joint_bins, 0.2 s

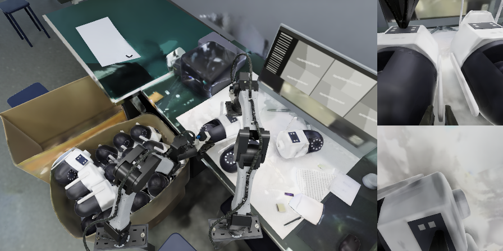R joints -8 127 125 -77 -4 -10, 470 -289 143, 20 4 -98, 3 -100 -4, 0. L joints -40 123 55 56 28 7, 352 -173 90, 35 -92 -19, -93 -35 -2, 14. Camera -126 -44 981, 55 -3 -83, -7 -100 -1

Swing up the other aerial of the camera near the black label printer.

128 128 128 128 128 129 0 128 130 129 131 128 127 41
